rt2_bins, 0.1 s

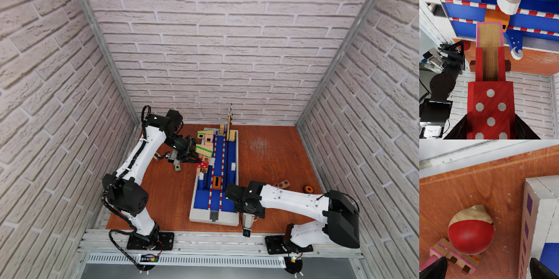R 123 -132 79, 11 -14 -98, 21 97 -11, 84. L 276 97 283, -11 -72 -68, 99 -2 -14, 46. Camera -118 50 890, 63 1 -78, 2 -100 1

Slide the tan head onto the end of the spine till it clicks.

0 128 128 128 128 128 127 22 128 128 128 128 128 128 255
